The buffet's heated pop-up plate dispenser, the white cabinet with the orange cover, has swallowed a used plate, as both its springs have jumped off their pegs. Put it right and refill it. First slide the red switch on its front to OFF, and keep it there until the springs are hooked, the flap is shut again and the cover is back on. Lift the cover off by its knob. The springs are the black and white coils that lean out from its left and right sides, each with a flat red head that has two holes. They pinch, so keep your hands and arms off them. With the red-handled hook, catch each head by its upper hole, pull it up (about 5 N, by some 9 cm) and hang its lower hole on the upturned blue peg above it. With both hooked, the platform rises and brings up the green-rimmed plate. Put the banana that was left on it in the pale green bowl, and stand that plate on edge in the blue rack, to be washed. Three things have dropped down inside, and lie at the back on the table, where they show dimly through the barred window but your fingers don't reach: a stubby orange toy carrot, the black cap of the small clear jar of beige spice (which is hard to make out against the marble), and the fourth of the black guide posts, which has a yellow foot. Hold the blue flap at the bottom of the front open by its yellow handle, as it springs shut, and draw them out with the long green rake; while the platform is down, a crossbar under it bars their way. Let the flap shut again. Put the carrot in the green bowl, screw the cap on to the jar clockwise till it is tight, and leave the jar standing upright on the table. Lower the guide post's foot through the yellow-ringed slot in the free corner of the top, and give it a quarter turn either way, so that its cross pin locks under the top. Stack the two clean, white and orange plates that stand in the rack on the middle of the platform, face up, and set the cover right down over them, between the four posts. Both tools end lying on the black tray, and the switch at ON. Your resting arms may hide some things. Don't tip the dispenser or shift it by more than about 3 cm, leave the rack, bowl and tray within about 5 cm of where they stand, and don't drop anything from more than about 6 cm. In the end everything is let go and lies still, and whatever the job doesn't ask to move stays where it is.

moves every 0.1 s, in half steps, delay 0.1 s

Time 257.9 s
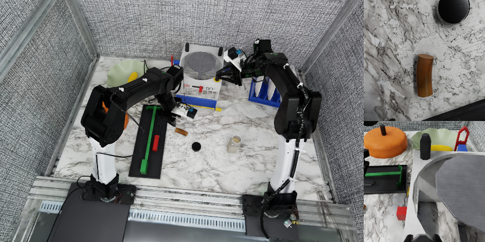C559 R537667406409538515515499599018 L495698367529595487458501409047

R502514502 L512554497
R502514502 L516560503
R502514502 L516568505
R502514502 L517570507
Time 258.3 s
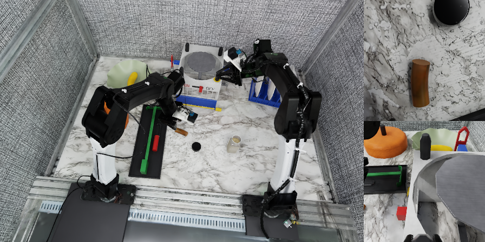C559 R537667406409538515515499599018 L496704365528595487456501410047

R502514502 L512560505
R502514502 L512552505
R502514502 L511546505
R502514502 L508544501
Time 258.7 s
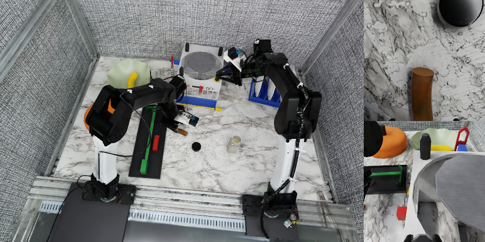C559 R537667406409538515515499599018 L498709366529595488456502410047

R502514502 L506544499
R502514502 L504542498
R502514502 L504540498
R502512502 L504542498
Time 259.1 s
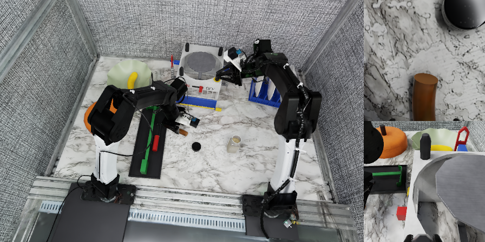C559 R537667406409538515515499599018 L499712366529595488456502410047

R502514502 L504542498
R502512502 L504542498
R502514502 L502538496
R502514502 L500532496
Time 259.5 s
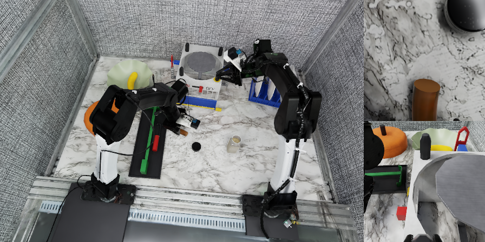C559 R537667406409538515515499599018 L500714366529595489456502410047

R502512502 L500528496
R502514502 L500526498
R502514502 L498526498
R502514502 L498522498
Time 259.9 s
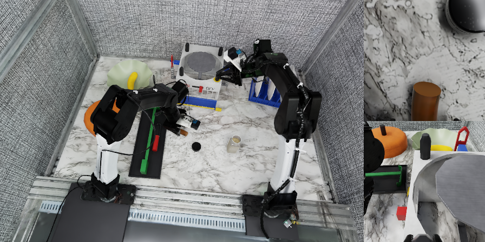C559 R537667406409538515515499599018 L500716365528595488457501410047

R502514502 L500512500
R502514502
R502514502
R502514502
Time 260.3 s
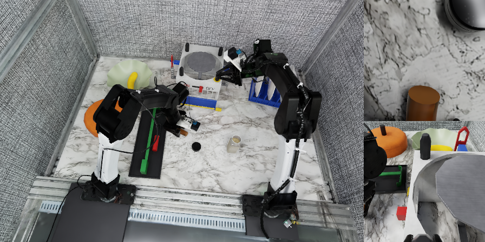C559 R537667406409538515515499599018 L499718365527595487457500410047

R502514502
R502514502
R502514502
R502514502 L500498500500502498460
R502514502 L500498500500502498460
R502514502 L500498502500502498473
R502514502 L500498500500502498484
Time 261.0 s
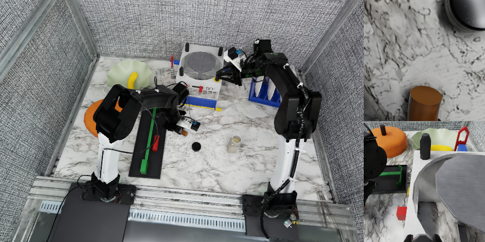C559 R537667406409538515515499599018 L499718365527595487457500410017

R502512502 L500498502500500500484
R502514502 L502498500500502498484
R502514502
R502512502
R502514502
R502512502
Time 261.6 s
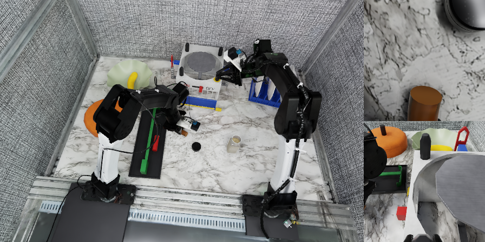C559 R537667406409538515515499599018 L499718365527595487456500410017

R502512502 L502460500
R502514502 L502422500
R502514502 L483398516502490498490
R502512502 L460388528502480496490
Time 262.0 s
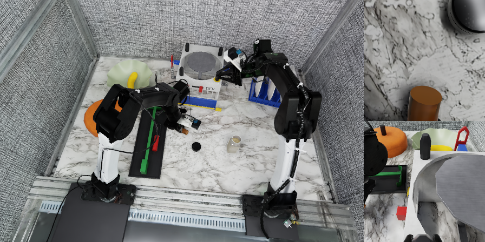C559 R537667406409538515516499599018 L501712367528595487456501410017

R502514502 L435408538500468496490
R502514502 L422432549498460496490
R502512502 L430458543496462498490
R502514502 L436466542496462496490
